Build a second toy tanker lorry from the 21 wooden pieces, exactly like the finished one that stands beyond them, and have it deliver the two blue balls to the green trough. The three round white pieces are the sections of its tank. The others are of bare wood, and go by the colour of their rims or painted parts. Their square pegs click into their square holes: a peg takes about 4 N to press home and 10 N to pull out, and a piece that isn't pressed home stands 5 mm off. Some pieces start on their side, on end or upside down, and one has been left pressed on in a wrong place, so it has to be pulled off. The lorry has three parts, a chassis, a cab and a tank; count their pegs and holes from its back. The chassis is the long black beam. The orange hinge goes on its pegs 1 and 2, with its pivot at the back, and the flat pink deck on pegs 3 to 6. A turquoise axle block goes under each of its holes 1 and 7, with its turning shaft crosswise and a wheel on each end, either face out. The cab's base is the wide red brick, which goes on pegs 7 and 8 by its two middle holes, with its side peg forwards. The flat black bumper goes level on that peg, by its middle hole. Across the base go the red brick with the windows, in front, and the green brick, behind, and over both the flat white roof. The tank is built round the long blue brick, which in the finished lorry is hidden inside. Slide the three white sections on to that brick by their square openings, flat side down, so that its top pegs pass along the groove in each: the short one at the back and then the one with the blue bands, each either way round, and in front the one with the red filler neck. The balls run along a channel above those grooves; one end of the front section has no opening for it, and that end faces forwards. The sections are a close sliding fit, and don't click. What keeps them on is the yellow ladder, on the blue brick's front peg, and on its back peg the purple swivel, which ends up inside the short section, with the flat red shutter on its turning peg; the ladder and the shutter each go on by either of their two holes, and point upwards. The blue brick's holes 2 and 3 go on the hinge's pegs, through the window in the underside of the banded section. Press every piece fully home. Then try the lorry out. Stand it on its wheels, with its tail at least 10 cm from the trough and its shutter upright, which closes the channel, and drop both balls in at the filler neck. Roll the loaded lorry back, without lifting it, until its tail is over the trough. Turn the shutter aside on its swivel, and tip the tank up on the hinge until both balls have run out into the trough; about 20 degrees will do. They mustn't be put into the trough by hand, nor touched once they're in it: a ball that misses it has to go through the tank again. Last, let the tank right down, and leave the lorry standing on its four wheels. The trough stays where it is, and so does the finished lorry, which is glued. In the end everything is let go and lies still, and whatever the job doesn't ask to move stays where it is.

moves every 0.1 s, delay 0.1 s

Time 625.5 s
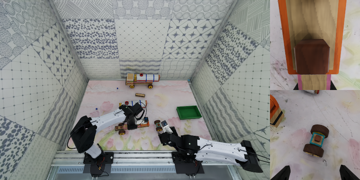C550 R554699319477569569588485544076 L502704327518598503512500401031

R504497496509487481500
R504497495509487481500
R505497496510487482500 L508498501
R505497496510487482500 L515497502
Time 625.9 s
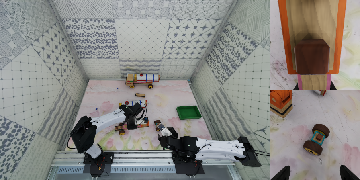C550 R554699316479567571578468554076 L502704327518598502512500401031

R505497497510487483500 L529492505
R505497497510488483500 L539488506
R505498498508491486500 L533488505
R504498498508491487500 L533491503
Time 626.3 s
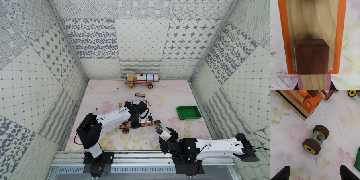C550 R554698314478563574564452560076 L513702330519598502511500401031

R504498498509491487500 L531493502499497502490
R503498498508491488500 L532495501499497503490
R504498497509490487500 L528503501500497502490
R505498498510490486500 L519509500500497502490
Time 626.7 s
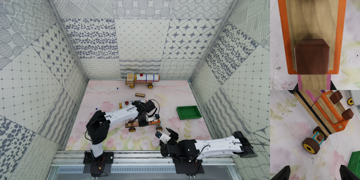C550 R554697313477561576555444562076 L522701331519598501511499401031

R505499498509492488500 L511510499500497502490
R506500498509491487500 L508511500
R506500498510491487500 L507509500
R506500498509492488500 L507507501503499499490
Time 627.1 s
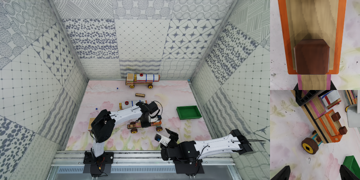C550 R553696311474557578544435562076 L525704331517599500513498401031

R507501498510491487500 L504507500
R508501498512490485500 L502507499
R507500496513488484500 L500507498
R509501496514487483500 L500507498
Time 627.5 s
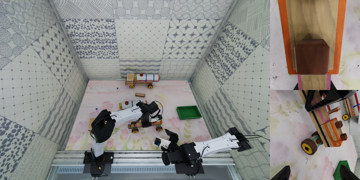C550 R553695309470552580531426560076 L527705331519598501513499401031

R510502499512491486500 L500506498
R511501500512492487500 L500505498
R510501499512492486500 L500503499
R510501499511493488500
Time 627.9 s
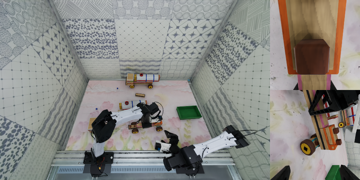C550 R553694306465548581518419556076 L527706330517598502513500401031

R510502502508497491500
R510501505506499494500
R509502505505500496500
R508502504504500496500
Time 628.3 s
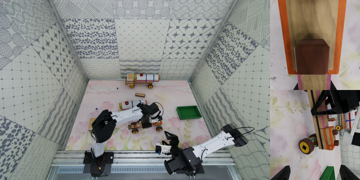C550 R553694306465546582512416553076 L527706331517598502514500401031

R508503504504500496500
R506503503503500496500
R504502502502500497500
R502501501
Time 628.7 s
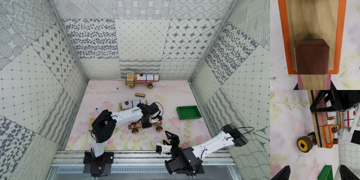C550 R555695307466545583510414551076 L527706331517598502514500401031

hold
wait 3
L500502500
L500505499499500501490
L500505499
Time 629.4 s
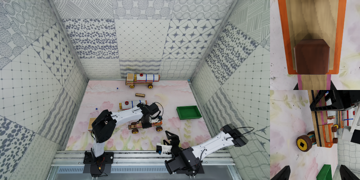C550 R555695307467545583509414550076 L527706331517599502514500401031

L501504500
L501502500
hold
hold
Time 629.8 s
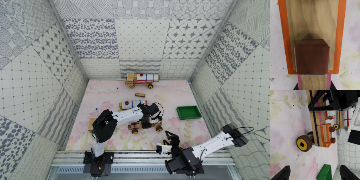C550 R555695307467545583509414550076 L527708330516599502514500401031

hold
hold
L501501500
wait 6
L500502500
L500502500
L500502500499500501490
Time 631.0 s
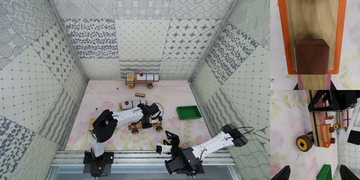C550 R555695307467545583509414550076 L527708330516599502514500401031

L500502499
L500502500
hold
L500500500
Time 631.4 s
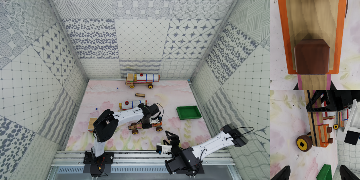C550 R555695307467545583509414550076 L527709330515599501514499401031

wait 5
L500502500
L500504500
L495512498500500502490
L490518496499501504490
L482523493497500509490
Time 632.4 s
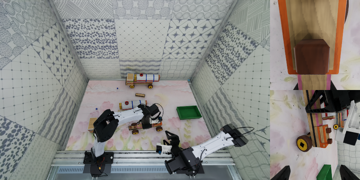C550 R555695307467545583510414550076 L528710330517598501514499401031

L475526490496500513490
L473526490496500514490
L474525490496500513490
L474525490495500513490
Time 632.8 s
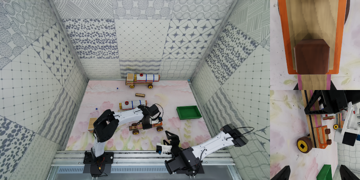C550 R555695307467545583510414550076 L528711330518598502514500401031

L485514494497501507490
L495503499500501502490
L495504499
L493505498
L493505498
L493504498
L493505498
L493505498
L493505498
L493504498
L493504498
L494505499
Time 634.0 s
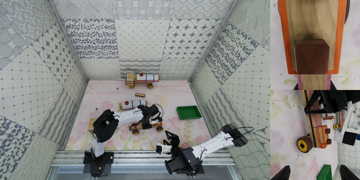C550 R555695307467545583510414550076 L528711330518598503514500401031

L495504499
L495504498
L495504498
L495504498
L495504498
L495504498
L496504498
L496504499
L496504498
L496504498
L497503499
L498503499
L492509497498500505490
L487515495497500509490
L479524491495500513490
L473530488493500516490
L474531488493500516490
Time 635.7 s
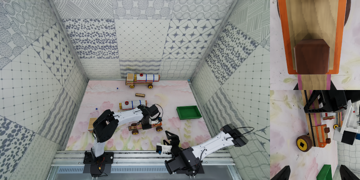C550 R555695307467545583509414550076 L527711330516599502514500401031

L475530488493500515490
L475529489493500515490
L488516494496500508490
L501502500499500501490
L501502500
L500503500
L500503500
L500503500
L500503500
L500503500
L500503500
L499503500
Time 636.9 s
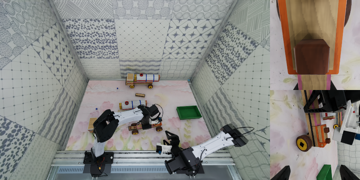C550 R555695307467545583509414550076 L527711330516599502513500401031

L499503499
L498503499
L498503499
L498503499
L498503499
L498493501500500499490
L499484503501500498490
L493476514
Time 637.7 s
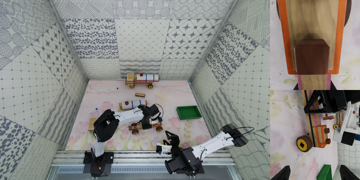C550 R555695307467545583509414550076 L527711330516599502513500401031

L487468525
L484468538502499497490
L488471545503498495490
L495473543505499493490
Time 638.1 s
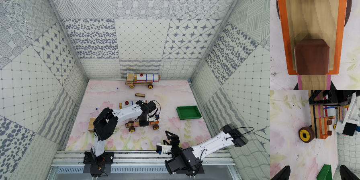C550 R555695307467545583509414550076 L519709335510600498514496401031

L503473532506501491490
L507478526506502491490
L509482523506502490490
L511485524506501490490
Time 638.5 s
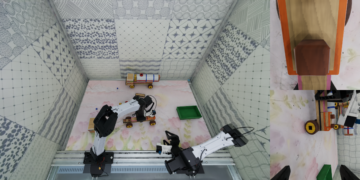C550 R555695307467545583509414550076 L515709343508600496514495401031

L510486524507499490490
L511489522507498491490
L510491521508497492490
L510494520508497493490
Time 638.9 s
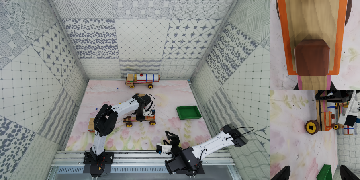C550 R555695307467545583509414550076 L515709344511599494511493401031

L509496520508496493490
L507498519507496494490
L505498518507495495490
L503496518507495496490
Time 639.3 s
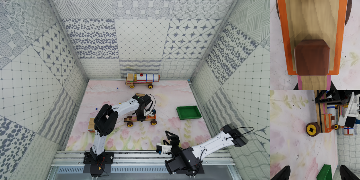C550 R555695307467545583509414550076 L518710345515599495509494401031

L501495517507495497490
L500495517507495498490
L500495517507495498490
L499495517506495498490
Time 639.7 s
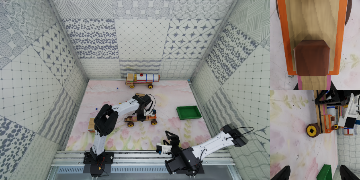C550 R555695307467545583509414550076 L518711345516599495509494401031

L499495516506495499490
L499494515506495499490
L500494514506496499490
L503494508504498498490
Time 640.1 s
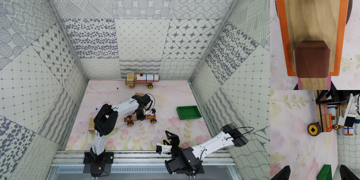C550 R555695307467545583509414550076 L516711349514599501514499401031

L506493500501501497490
L509493494499503496490
L508493493499503496490
L507494494499503497490
L506494496499502497490
L506494496499502497490
L506494496499502497490
L505494496499502497490
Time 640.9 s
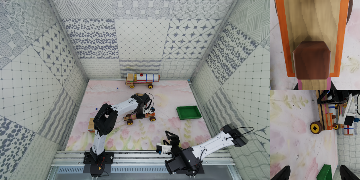C550 R555695307467545583509414550076 L516711350514599502516500401031

L504494497
L503495499
L502495499
L502495500
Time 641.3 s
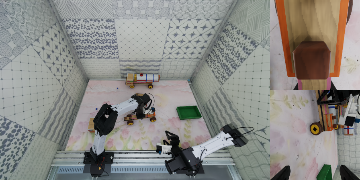C550 R555695307467545583509414550076 L517711349515599501515499401031

L501496501
L500497501
L499498502
L500498502
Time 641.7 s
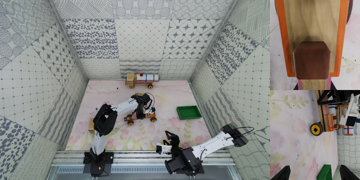C550 R555695307467545583509414550076 L517710349517599501514499401031

L500499502
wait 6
L499503500500500503490
L500506499500500505490
L500507499500500505490
L499510497499500504490
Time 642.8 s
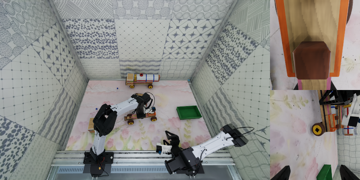C550 R555695307467545583509414550076 L518708350516599503513501401031

L497512497498500504490
L496513498498499504490
L497513498498499504490
L498513498498499503490
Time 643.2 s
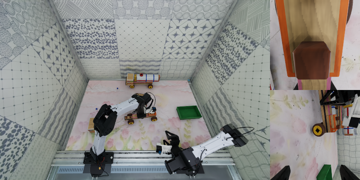C550 R555695307467545583509414550076 L518708350515599503513501401031

L498512498498499503490
L498511498498499503490
L499507498
L499503498
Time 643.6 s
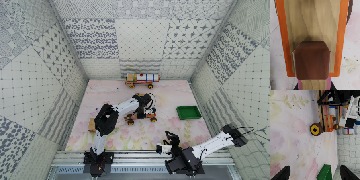C550 R555695307467545583509414550076 L517711349513599502513500401031

hold
hold
L499500499500500500525
L499500499500501500525
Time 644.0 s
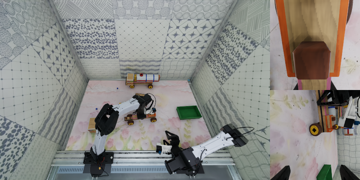C550 R555695307467545583509414550076 L518711349513599502514500401032

L499500499500501500522
hold
hold
hold
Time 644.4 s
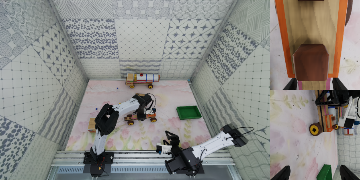C550 R555695307467545583509414550076 L518711349513599502514500401054

hold
hold
hold
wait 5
R495496505497503498474 L500490501502499498500
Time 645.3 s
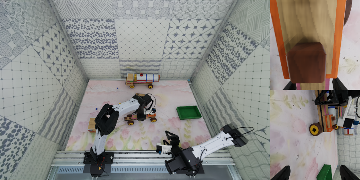C550 R555695307467545583509414550076 L517711349512599502513500401054

R489491510493505496474 L499480501503499496500
R482485513489508495485 L496467501505496494500
R475482511486506494500 L494458501506494493500
R472485508484504493500 L482461498503487496526
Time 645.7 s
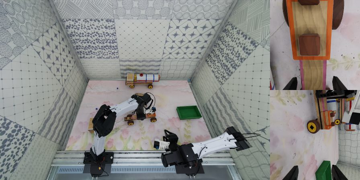C550 R553692311477551583511417554050 L517705349516599505514503401054

R472490507483503491500 L470469496500480498526
R479496503487501493500 L471485495497482501514
R480496502487501495500 L464492496497480502500
R482495503486502496500 L461493496497479502500
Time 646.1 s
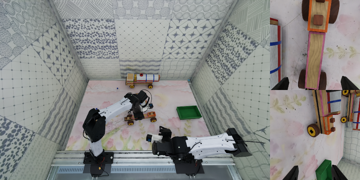C550 R545688314487564575508425565050 L510694347519598511528505404080

R482494505487503496500 L461494495497480502500
R480496505486502497500 L460490497498479501500
R480498504485502496500 L459492497499479500500
R481497505485502497500 L458495495498480501500
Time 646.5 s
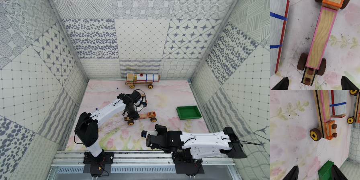C550 R539685316492572569509432573050 L500692345517598512543504410080

R478497506485502498500 L456496495498479501500
R478498507485502499500 L456496495498479501500
R477499507485502499500 L456498494498480501500
R476501509484501500500 L455498494498480501500
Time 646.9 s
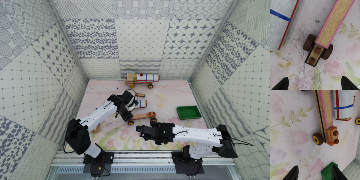C550 R531683321496582558512443581050 L484690342514598515561503421080

R475501510484501501500 L455498494498480501500
R475501511484500501500 L456499494497480501500
R474501513484500502500 L456500493497480501500
R473502515484499503500 L455502492497481501500
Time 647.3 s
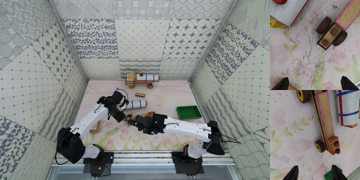C550 R523683326497589546516455588050 L471688340512598517575502434080

R474503516484499504500 L456503491497481501500
R474504518485499505500 L456503491497481501500
R474504519485498506500 L457503491497482500500
R474504519486498506500 L458503492497482500500
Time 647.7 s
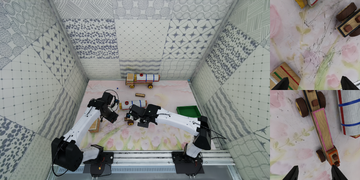C550 R515683333493594535520467592050 L456688337508598518587502451080

R475505522487498507500 L459505491497483500500
R476506523487497508500 L459506491497484499500
R478506522488497508500 L463506491497485499500
R479507525488497509500 L463507492497485499500
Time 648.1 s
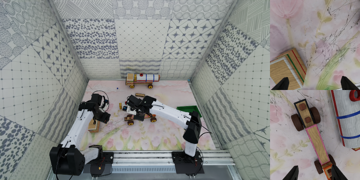C550 R508683342488596527522476595050 L444689335504598518595502468080

R478507528488496510500 L463508493497484498500
R481507525490496510500 L467509493498486498500
R483508528490496511500 L469512495498485498500
R483508529491496512500 L470515497499484498500
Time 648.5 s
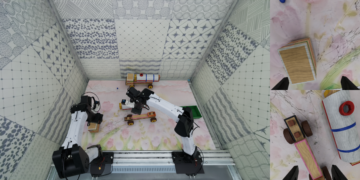C550 R503685352480596518524486596050 L432692332501599516599501486080

R483506526492496511500 L475513500500486499500
R486509529493496512500 L482516502500488499500
R488510531493495513500 L488520505500489499500
R489509527494496512500 L490519505499490499500
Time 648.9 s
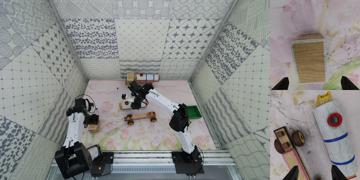C550 R500687364470594512524495597050 L425696330499599516600501500080

R491509532495496513500 L492513505499492499500
R491510533496495514500 L494506506500495500500
R490508529497495513500 L495503504500496500500
R494510533498496514500 L496503502499496500500
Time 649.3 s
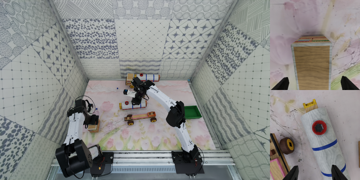C550 R500689374462592509524500597050 L424699331499599516600500504080

R496511535498495515500 L496504501499496499500
R495509531499495514500 L496504501499496500500
R499511533500495515500 L497503501
R501513533501495515500 L499502500
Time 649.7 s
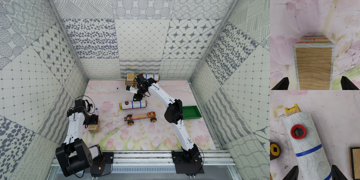C550 R502693385453588508523503597050 L423699331499599516600500506080

R499510529501495515500
R502513532503496516500
R505514533503495516500
R503513528503495515500
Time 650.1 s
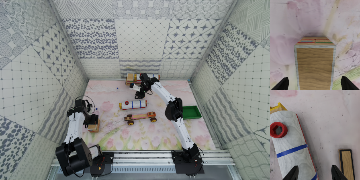C550 R505697394445583509522505597050 L423699331498599516600500508080

R507517529504495515500
R509519528505495515500
R508517523505495514500
R509519521505496513500
